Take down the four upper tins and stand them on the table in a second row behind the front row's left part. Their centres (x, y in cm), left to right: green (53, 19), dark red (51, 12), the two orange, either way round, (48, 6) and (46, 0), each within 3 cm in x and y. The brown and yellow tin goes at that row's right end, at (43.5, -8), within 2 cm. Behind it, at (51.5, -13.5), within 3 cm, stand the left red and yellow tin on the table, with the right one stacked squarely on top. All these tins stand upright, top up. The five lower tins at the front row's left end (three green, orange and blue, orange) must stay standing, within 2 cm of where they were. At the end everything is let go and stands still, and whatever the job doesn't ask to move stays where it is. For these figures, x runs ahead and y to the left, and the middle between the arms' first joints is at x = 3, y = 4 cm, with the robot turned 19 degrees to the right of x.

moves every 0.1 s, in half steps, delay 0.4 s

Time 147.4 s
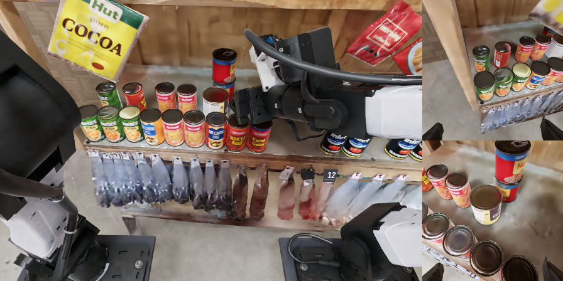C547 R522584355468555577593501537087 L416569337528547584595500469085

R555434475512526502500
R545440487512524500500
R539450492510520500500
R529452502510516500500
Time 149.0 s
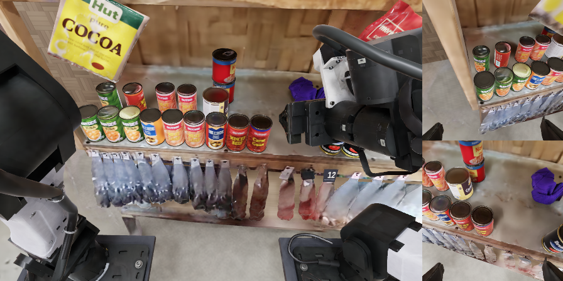C547 R542575333484557581598499520087 L416569337528547584595500469085

R510472513508508499500
R507488509504506497500
R505494505
R503494504
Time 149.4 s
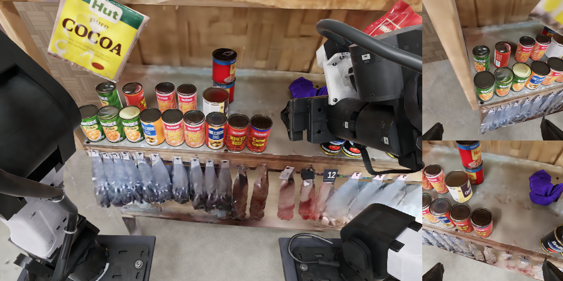C547 R542573333485555582598500518087 L416569337528547584595500469085

R500494502
hold
hold
hold
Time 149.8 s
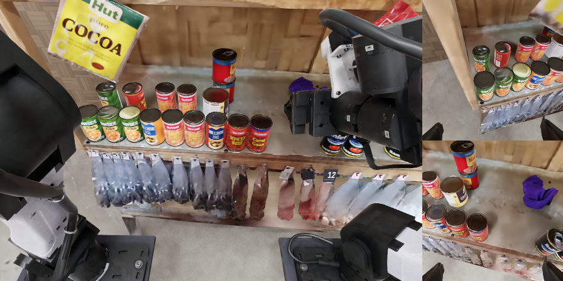C547 R543570334488554583599498515087 L416569337528547584595500469085

hold
hold
hold
hold
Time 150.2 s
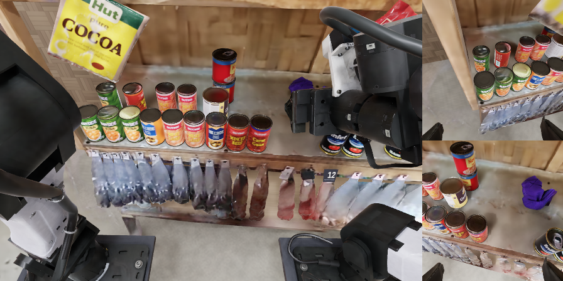C547 R543570335488554584599498515087 L416569337528547584595500469085

hold
hold
hold
hold
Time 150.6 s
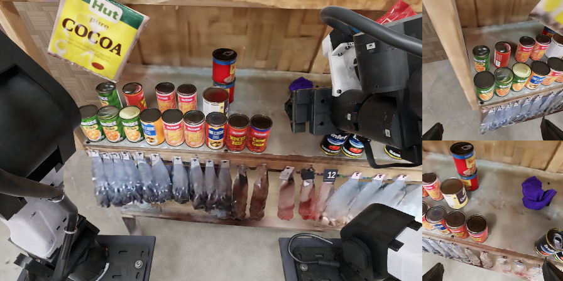C547 R543570335488554584599498515087 L416569337528547584595500469085

hold
hold
hold
hold
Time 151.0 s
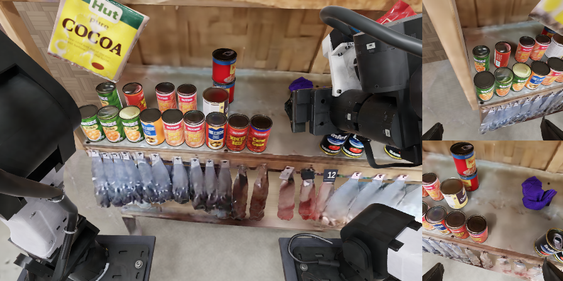C547 R543570335488554584599498515087 L416569337528547584595500469085

done
